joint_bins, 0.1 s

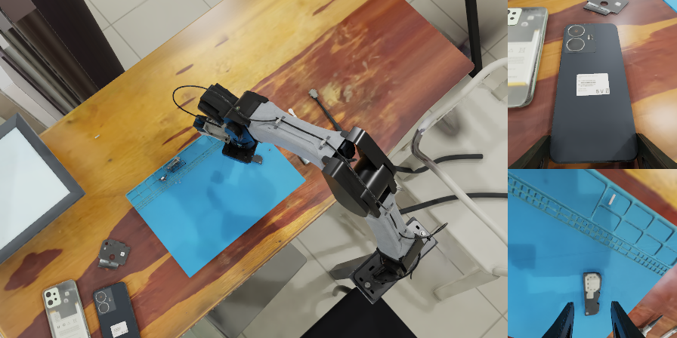R joints 13 124 97 -58 0 -16, 422 -131 50, 8 1 -100, 49 -87 2, 36. L joints 58 94 29 -15 48 74, 228 361 17, 69 -28 -66, -36 -93 1, 77. Camera 152 61 1090, 20 -17 -97, -65 -76 0

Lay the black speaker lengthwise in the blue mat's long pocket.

128 128 128 128 128 128 102 128 128 128 127 128 129 173
